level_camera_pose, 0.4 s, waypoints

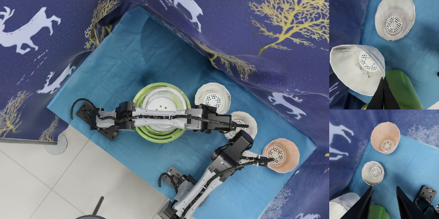R 285 1452 -10, 48 87 7, -19 18 -97, 50. L 165 1494 127, 23 95 19, -23 25 -94, 1. Camera 1690, 0 99 10, 100 0 0
R571863247548587507481518403050 L541873282523595519477525406001

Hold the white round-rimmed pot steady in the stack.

L543891282513597521477523406000
